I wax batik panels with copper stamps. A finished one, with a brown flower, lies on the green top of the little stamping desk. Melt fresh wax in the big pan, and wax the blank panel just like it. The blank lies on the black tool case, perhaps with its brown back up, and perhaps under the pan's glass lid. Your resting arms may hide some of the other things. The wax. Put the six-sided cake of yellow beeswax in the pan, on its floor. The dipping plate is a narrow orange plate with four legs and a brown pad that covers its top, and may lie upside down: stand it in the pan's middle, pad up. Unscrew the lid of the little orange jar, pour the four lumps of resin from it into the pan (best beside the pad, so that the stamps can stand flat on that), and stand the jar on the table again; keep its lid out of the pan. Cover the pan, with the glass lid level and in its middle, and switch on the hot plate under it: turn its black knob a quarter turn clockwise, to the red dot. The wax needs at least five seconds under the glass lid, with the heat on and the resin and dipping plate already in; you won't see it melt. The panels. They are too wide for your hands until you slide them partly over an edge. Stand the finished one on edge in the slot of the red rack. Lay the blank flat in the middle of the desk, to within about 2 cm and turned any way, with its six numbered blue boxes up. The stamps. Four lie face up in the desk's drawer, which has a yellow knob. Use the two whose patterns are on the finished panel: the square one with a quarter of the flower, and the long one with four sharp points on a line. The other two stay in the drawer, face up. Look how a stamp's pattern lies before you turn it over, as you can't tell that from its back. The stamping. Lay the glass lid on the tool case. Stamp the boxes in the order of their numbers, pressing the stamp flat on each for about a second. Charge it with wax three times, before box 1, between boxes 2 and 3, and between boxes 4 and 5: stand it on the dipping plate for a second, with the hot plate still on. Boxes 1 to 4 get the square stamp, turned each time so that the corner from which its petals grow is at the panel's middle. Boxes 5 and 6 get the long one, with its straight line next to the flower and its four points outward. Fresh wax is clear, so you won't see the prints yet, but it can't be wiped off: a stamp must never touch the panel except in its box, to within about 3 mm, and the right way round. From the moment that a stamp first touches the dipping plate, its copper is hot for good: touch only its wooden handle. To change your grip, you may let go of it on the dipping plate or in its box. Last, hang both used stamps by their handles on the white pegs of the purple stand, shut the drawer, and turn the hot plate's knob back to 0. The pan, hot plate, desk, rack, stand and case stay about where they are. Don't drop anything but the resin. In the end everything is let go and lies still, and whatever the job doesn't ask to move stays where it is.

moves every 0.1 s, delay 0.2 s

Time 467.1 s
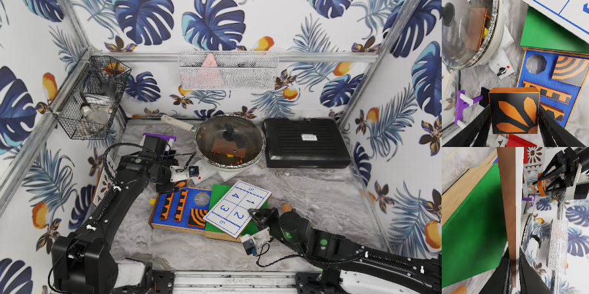C551 R524685328436541565471409530010 L463681358534587537510536407064

R500498511501510503490
R500506510500510501506
R499513505498509499500
R500517499496505496514
R502521494494502494500
